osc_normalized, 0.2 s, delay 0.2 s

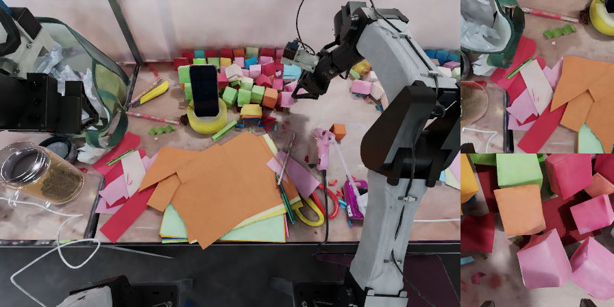R 531 -187 105, 25 39 -88, 90 -43 7, 56. L 274 273 303, 44 0 -90, -1 -100 -1, 92. Camera 67 18 571, 47 -1 -88, 0 -100 1

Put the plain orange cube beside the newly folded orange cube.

[-0.010, -0.005, 0.002, 0.000, 0.005, -0.005, -0.23, 0.000, 0.000, 0.000, 0.000, 0.000, 0.000, -1.00]
